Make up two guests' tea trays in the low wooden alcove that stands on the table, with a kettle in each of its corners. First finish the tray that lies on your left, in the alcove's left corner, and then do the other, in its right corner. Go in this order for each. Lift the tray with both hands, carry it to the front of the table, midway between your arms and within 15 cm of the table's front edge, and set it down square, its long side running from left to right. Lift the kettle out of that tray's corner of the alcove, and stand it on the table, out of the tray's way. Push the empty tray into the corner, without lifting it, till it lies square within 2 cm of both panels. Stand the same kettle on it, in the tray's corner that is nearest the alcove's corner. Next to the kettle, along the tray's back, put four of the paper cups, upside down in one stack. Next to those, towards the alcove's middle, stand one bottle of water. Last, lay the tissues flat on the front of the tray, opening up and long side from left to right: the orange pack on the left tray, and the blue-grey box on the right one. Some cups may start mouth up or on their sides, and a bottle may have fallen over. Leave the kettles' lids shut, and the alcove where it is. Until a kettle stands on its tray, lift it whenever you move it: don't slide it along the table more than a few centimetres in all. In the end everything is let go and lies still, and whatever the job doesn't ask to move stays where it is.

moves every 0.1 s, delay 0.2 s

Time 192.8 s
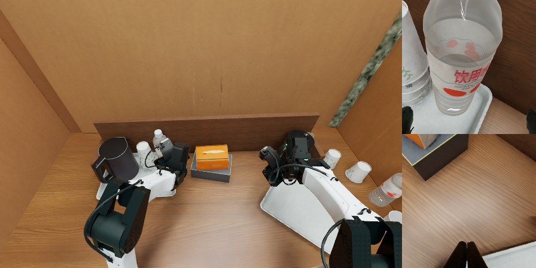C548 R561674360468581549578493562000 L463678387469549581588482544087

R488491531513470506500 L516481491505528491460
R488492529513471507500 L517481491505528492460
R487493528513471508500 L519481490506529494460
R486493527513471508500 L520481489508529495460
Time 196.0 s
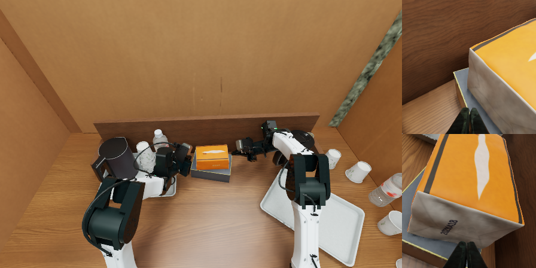C548 R533681387413548512490460591000 L487682386550544575583499445000

R500502499 L501496501
R500502499 L500496501
L500497501
L500498500
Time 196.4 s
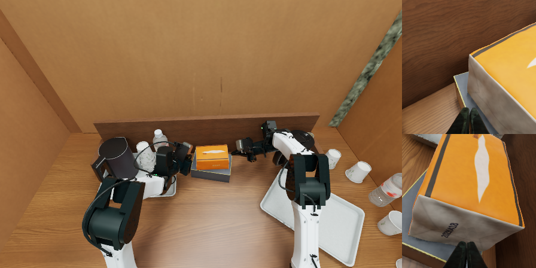C548 R533681387413547512491460591000 L488681387550543575583499445000

L500498500
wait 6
R493501502500498499500 L506498496500499500500
R485500503500496499500 L512498493500497500500
R480498503502496501500 L519496492500501499500
R480493503504496503500 L521495491500504497500
R481490499502497504500 L522494492500506497500
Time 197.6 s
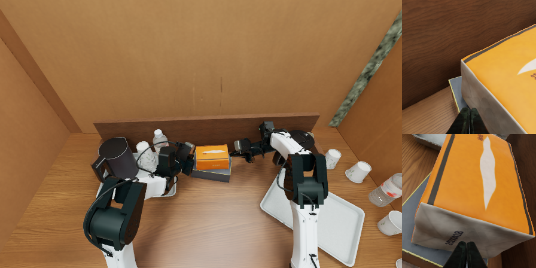C548 R529682386412548507488463592000 L492681386551542575583499444000

R477489494501496505500 L531491491501510496500
R478476496503496505500 L529479491502510496500
R480462497505496505500 L527466491504510495500
R480448497507495506500 L526458489504511495500
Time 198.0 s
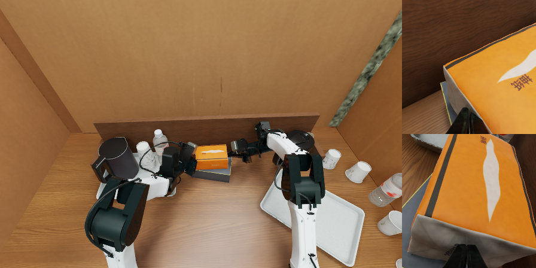C548 R528682386412547507488463592000 L493680386550542576584499446000

R480435498509495506500 L527453489504511495500
R479427498511495506500 L521453488503510496500
R478423497512495506500 L515457487502509497500
R479432497512495507500 L516471487501510497500
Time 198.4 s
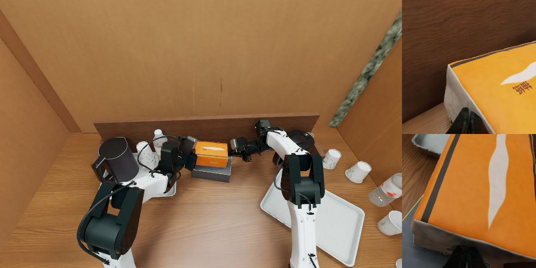C548 R527677386412548505487466593000 L493668387550539578584500446000

R472446491511495506500 L505488481499509498500
R464460483507495505500 L495505473496509499500
R465466480505495505500 L494512472495509499500
R463468478504495504500 L492513470495510499500
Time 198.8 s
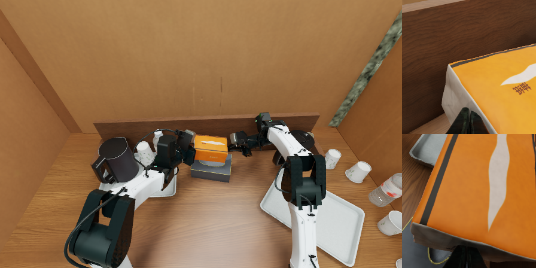C548 R525670386412547506487463592000 L491661386549537579585500447000

R462468479504495504500 L492512469496510499500
R458468477505495504500 L488510466497511498500
R456467476505495505500 L486509466497511498500
R457467476504496504500 L487509467497511498500
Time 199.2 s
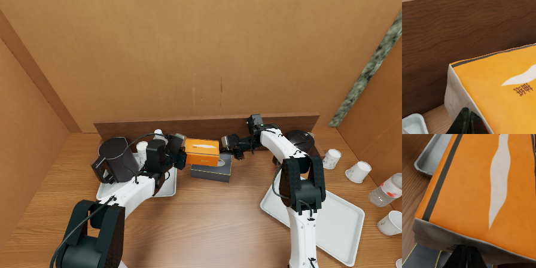C548 R515670381412547503484463592000 L482662381546539580587500450000

R459468476503496504500 L488510467497511498500
R459469476503497504500 L488511467497512498500
R459470476504497504500 L489512467497512498500
R459471476504497504500 L489513468497512497500
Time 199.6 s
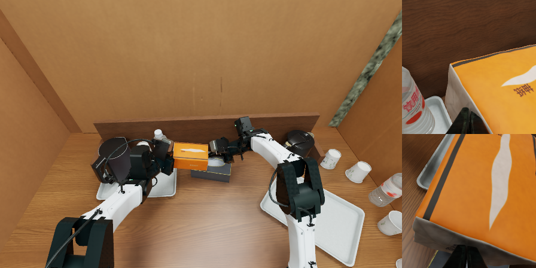C548 R502669375412547501481462591000 L469662375543539581588500453000

R460471477503497504500 L489513468497512497500
R460473479503497504500 L489514470497512497500
R459476481503498504500 L489515471498513497500
R460484484503498503500 L490520474497513496500
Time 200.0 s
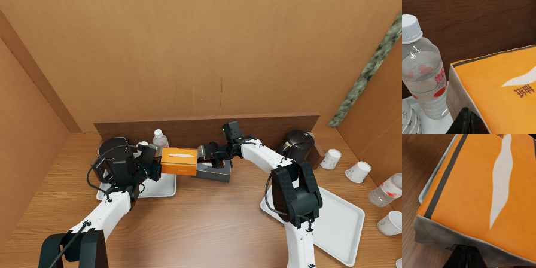C548 R491670369412547499479463591000 L457663369542540582589500455000

R461493486501498502500 L491525476496513495500
R471492490 L502522479496513495500
R469495494 L501528481495513494500
R463499497502499502500 L498535482494513493500
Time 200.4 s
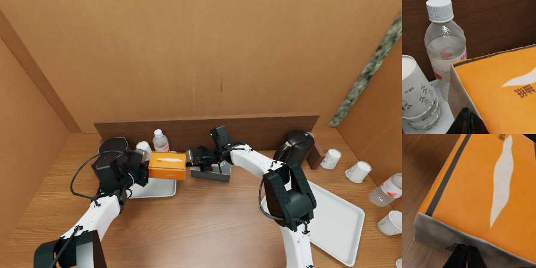C548 R480671365412547498478463590000 L446665367541539582589501455000

R456500499503499503500 L491533485495512493500
R453496501504499503500 L489526488498512494500
R454492504505499504500 L490519491501512495500
R455491505506499505500 L490514495503513495500
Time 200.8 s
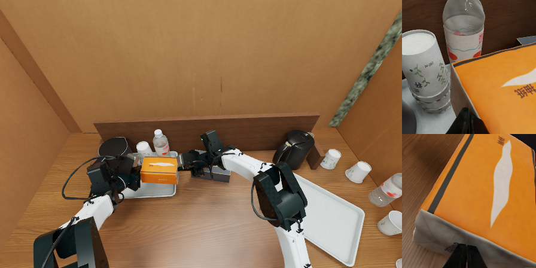C548 R471677364412548497477465591000 L437673365541542581590497456000

R457494504506499505500 L491516495503513495500
R458498503505500504500 L492519494503513495500
R464505502505500504500 L500528491502512494500
R471511502504500503500 L506535489502512494500
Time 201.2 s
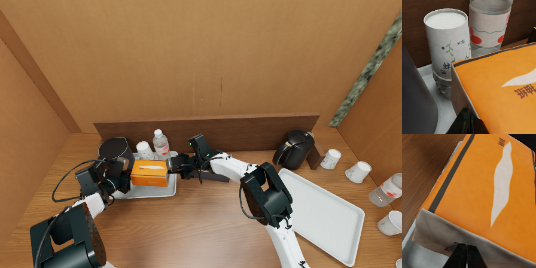C548 R461683364412548497477464590000 L426678366541542581589499455000

R481517500503500502500 L517540486500511492500
R487521498502500502500 L524544481498511491500
R491513498502500502500 L526536479496510490500
R492512497 L527533480496510490500
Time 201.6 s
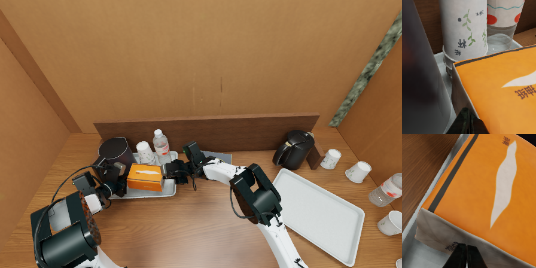C548 R457692364412548498478464591000 L422687367541540582589502454000

R491510499503499502500 L525529483497509491500
R498506506504501501500 L518524486497507492500
R505503512503502500500 L512519487497506493500
R506500513503503500500 L512513489497506494500
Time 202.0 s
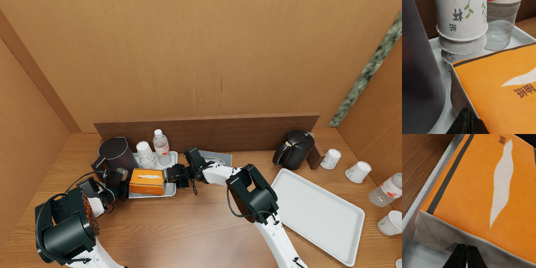C548 R457698364413549497478465591000 L423694366542542581589500454000

R509502514504503500500 L506510492498505495500
R510504514503503499500 L501506495499503496500
R510505512503503499500 L498504497501503497500
R511503514504504499500 L498504497501502498500
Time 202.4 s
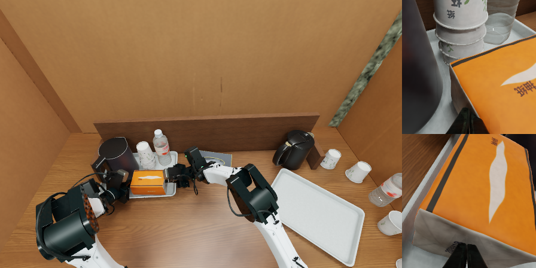C548 R458699364413549498479465591000 L423696365542543580589498454000

R511503514504504499500 L496504496
R509500514504504499500 L496505495
R508496514505503500500 L494505495500501498500
R509492514505503500500 L495506494
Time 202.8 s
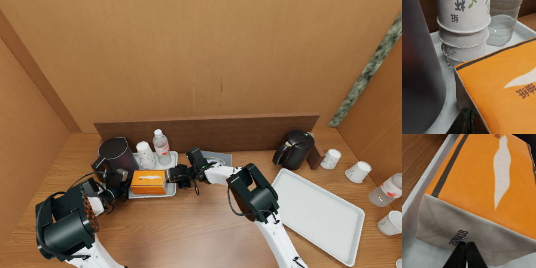C548 R460700365413549499479466592000 L421695366542542580589500454000

R509492513506503500500 L496507494
R507488513506502501500 L498507493499502498500
R505485512506502501500 L501507492499503497500
R504483513506502502500 L502508492499503497500
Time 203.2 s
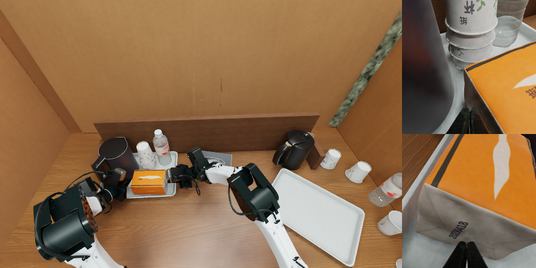C548 R461701365413550499480467592000 L419694366541542581589501454000

R504483513506502502500 L502507493499502497500
R504483513506502502500 L502507494499502497500
R504483512506502502500 L502507494499502496500
R504483512506502502500 L501507494499502496500
